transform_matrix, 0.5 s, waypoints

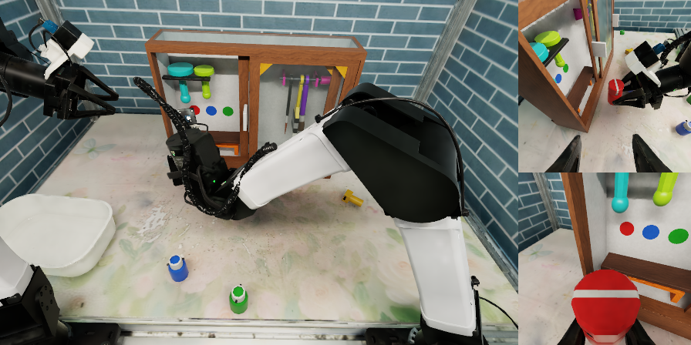R 355 137 148, 90 37 -24, 38 -92 -1, 34. L 344 270 269, 23 -86 -45, -97 -24 -3, 50. Camera -118 -12 522, 74 -2 -68, 1 -100 3
right matrix: 0.225 0.382 0.896 0.355 0.081 -0.924 0.373 0.137 0.971 -0.011 -0.239 0.148; gripper: 0.034
left matrix: 0.081 -0.970 0.228 0.344 -0.447 -0.240 -0.862 0.270 0.891 -0.032 -0.454 0.269; gripper: 0.050

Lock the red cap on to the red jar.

right matrix: 0.233 0.218 0.948 0.381 0.064 -0.976 0.209 0.140 0.970 0.012 -0.241 0.135; gripper: 0.000
left matrix: 0.126 -0.970 0.206 0.343 -0.477 -0.242 -0.845 0.276 0.870 0.008 -0.494 0.257
